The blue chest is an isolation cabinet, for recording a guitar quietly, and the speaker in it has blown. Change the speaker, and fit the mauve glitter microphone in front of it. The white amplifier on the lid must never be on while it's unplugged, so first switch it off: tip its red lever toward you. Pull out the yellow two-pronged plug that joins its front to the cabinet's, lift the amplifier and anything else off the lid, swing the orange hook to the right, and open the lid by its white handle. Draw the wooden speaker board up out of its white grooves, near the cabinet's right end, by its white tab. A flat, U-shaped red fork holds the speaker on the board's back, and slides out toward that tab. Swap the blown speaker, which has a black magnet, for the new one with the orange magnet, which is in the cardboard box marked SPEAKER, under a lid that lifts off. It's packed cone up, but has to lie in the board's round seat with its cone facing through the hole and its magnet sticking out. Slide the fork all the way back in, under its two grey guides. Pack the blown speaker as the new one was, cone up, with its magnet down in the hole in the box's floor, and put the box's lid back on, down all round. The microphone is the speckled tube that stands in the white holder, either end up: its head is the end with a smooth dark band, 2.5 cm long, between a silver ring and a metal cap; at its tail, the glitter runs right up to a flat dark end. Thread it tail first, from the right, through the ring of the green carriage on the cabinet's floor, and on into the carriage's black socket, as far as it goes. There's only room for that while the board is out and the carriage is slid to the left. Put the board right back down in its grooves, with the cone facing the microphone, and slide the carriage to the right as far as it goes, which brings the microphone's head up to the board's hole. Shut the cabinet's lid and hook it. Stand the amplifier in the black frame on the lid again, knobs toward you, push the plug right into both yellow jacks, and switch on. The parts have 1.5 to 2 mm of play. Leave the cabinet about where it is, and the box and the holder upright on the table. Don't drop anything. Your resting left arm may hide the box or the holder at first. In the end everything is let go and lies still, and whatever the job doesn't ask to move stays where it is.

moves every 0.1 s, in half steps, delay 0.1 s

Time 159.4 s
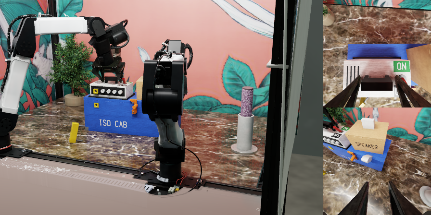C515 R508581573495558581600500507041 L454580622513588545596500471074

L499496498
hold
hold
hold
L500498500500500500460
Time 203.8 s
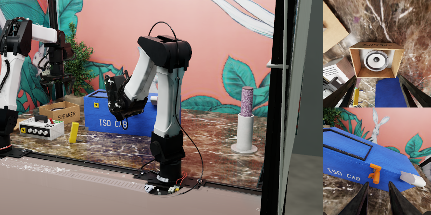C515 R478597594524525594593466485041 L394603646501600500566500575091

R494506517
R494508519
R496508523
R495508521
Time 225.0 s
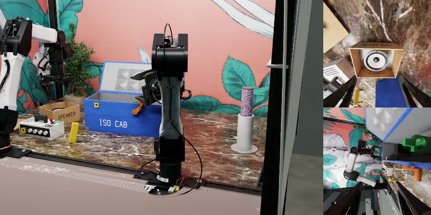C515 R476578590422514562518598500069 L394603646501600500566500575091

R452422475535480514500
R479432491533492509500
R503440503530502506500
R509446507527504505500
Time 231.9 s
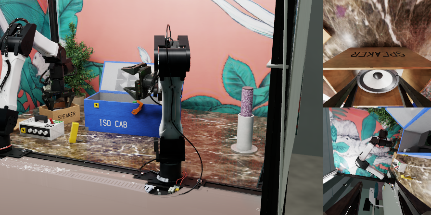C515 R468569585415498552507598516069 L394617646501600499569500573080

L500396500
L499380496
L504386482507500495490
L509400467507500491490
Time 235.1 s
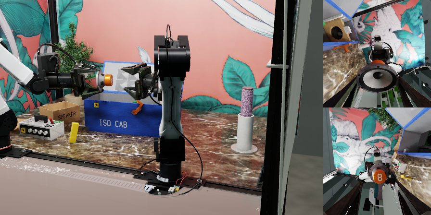C515 R468569585415498552507598516069 L450570585599496488493404473080

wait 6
L501504502
L501504502
L501504502
L500504500
L501504502
hold
hold
hold
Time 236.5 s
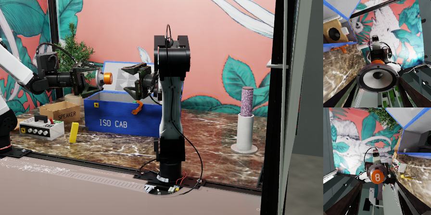C515 R468569585415498552507598516069 L449570585599495488492404472080

R482500503500498500500
R463498505
R452498509500498500500
R454502513499498498500
R470508516
R476510515
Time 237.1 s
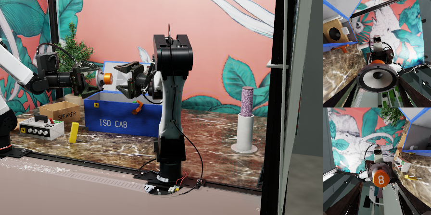C515 R460567585413497549507598518069 L449570585599495488492404472080

R478512515497504499500
R477512513496504500500
R485512512
R487508511
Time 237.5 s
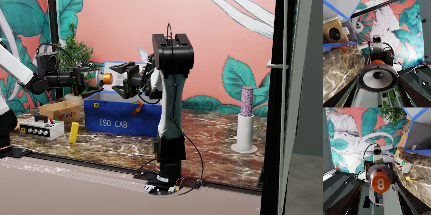C515 R457568585413498549507598517069 L449570585599495488492404472080

R487506511
R482506509
R480506510
R486506509
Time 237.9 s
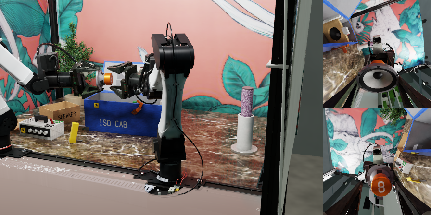C515 R455568586413498549507598517069 L449570585599496488492404472080

R493506509
R496506508
R496506506
R496506506
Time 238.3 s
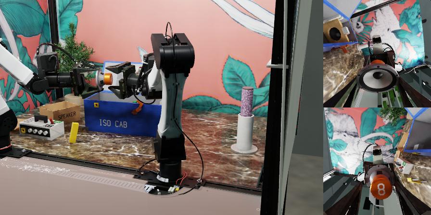C515 R454568586413498550507598517069 L449570585599496488492404472080

R497504503
hold
hold
hold
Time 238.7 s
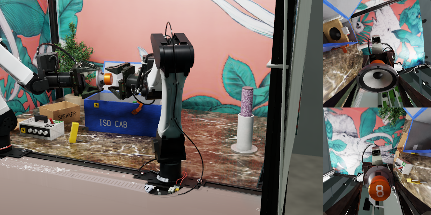C515 R454569587414498550507598516069 L449570585599496488492404472080

R500500500500500500460
R500500500500500500460
R500500500500500500460
R500500500500500500460
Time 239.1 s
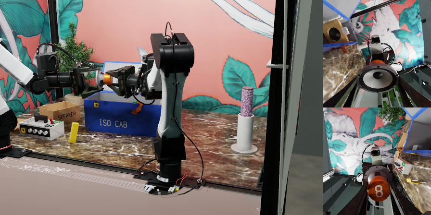C515 R454569587414498551508598516042 L449570585599495488492404472080

R500500500500500500460
R500500500500500500460
hold
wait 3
L500500500498500501514
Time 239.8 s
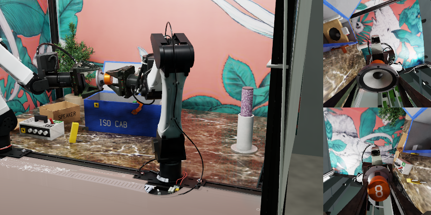C515 R454569587414498551508598516042 L449570585599495488492404472080

L500500500498500501513
L500500500498500501512
hold
hold
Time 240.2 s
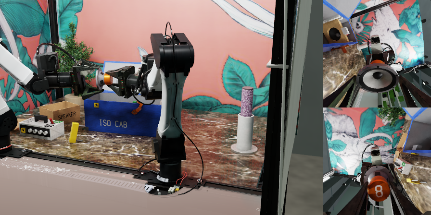C515 R454569587414499551508598516042 L449570585599495488492404472091

hold
hold
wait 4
L465500503
L432502506
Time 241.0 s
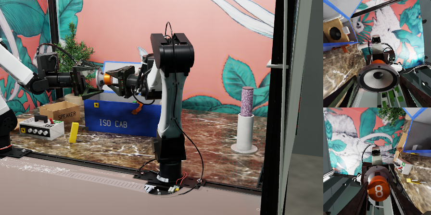C515 R454569587414499551508598516042 L449570586599496489493404473091

L432504502
L454516485499510503500
R522498496 L496526491487504516490
R544500492501502497490 L521532505480492527490
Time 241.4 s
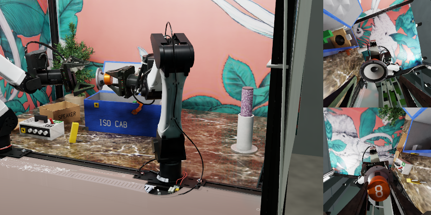C515 R454569587414499551508598516042 L440568589600494492492405471088

R596520472500530477490 L536528521479480540483
R638542452498556456490 L545520534483472547488
R645574437492562433490 L545532545486468559483
R637606449480562418490 L542550550487466569488
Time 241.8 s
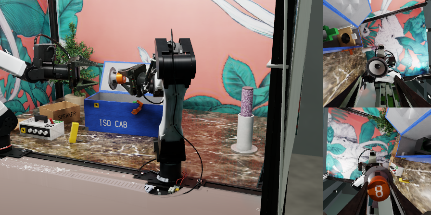C515 R472565581427504569525594521042 L448565592600509501509403479066

R632656459458556407490 L539570552491468578482
R639678456443552400490 L534580549496470585488
R646670445437540395490 L528584547503474588486
R649654435434528392490 L526582546509480593491
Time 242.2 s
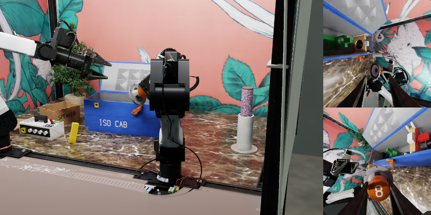C515 R489581577456538581562578497042 L456566599592537513539409485046

R646638428428510395490 L525588548514484595495
R645632424421498397490 L523592549518488598500
R630624425419486411490 L520598548524494602500
R614616427421480425490 L516600548526498603500
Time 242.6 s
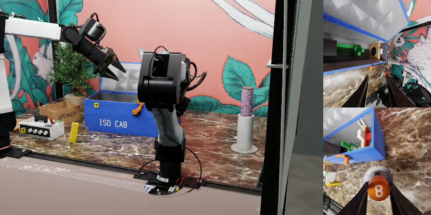C515 R514604569497580560592525470042 L468574609565572525576437483040

R572592443446482452490 L511598547529504606500
R544568464470488473490 L504596545530508608500
R519546478489494487490 L489600538524508593500
R510544481492498495490 L473606530518508577500
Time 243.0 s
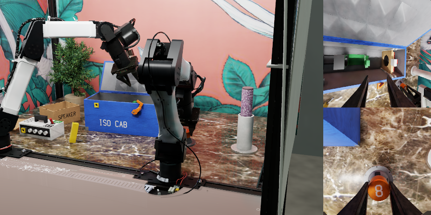C515 R522615564510590542597501475042 L479584618533587536594475475040

R505538485493500498490 L456582514508506557500
R504534488 L464548507505504537500
R501532487 L475522501504504522500
R501532485496504501490 L482514498504504516500
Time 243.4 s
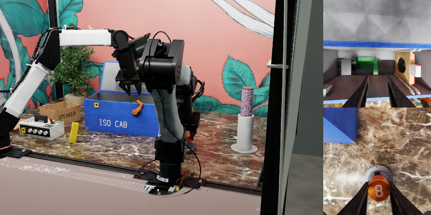C515 R523618564511590542597499477042 L476593619517591539596494473040

R501528485494504502490 L484516497501504515500
R501524485494504502490 L486516497500502513500
R501518485495504504490 L489516498500502511500
R498518484495504504490 L495514498500502506500
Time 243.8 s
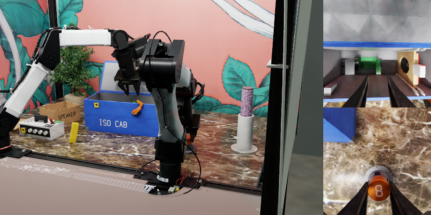C515 R523619564512590543597498476042 L474593619513591540596498473040

R497518482493504505490 L497514499
R499518481493504505490 L500512500
R498516484493504505490 L499512498
R500512487494502502490 L499510498
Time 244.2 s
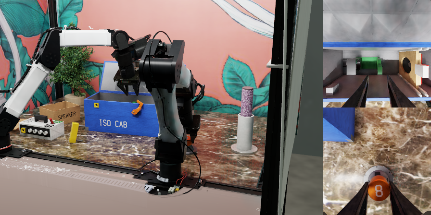C515 R524621563512590541597498475042 L474594620512591540596499472040

R496508491 L499508498
R496508491
R496508491
R496508491 L503498501
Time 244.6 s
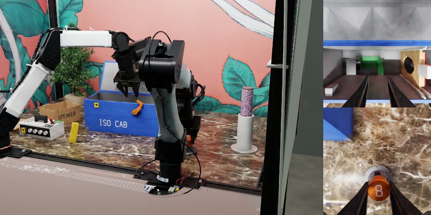C515 R524621563512590541597498475042 L473595619511591540596500472040

R496508491
R497506493
R497506493
R497506493
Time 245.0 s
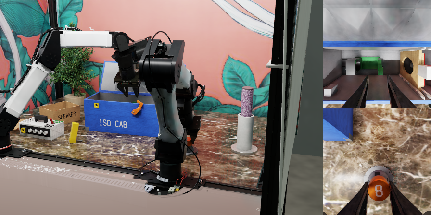C515 R524621563512590541597498475042 L473595620512591540596500472040

R497506493
R497506493
R497506493
R497506493496502501527
R499506492496502501527
R499506492496500501524
R504490509
R505482519510500498500
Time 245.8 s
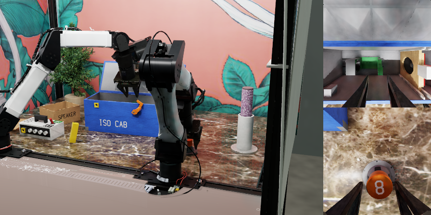C515 R522624559510593536597499475068 L473595620512591540596500472040

R506482521509500496500
R505482519509500496500
R505482519509500496500
R506484517510500498500
R505488513508500499500
R501492508
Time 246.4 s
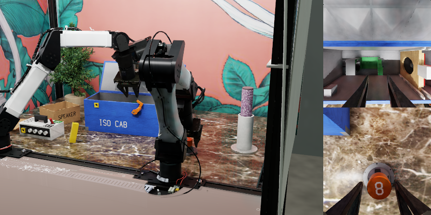C515 R523622561511591539597499475068 L473595620512591540596500472040

R500498504
hold
hold
hold
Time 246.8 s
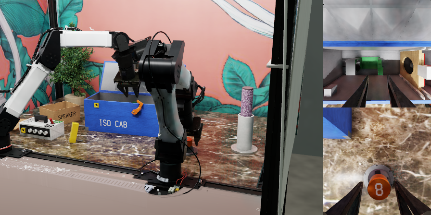C515 R523622562512591540597499475068 L473595620512591540596500472040

hold
L504522500
L509544501
L507554506
L508548514
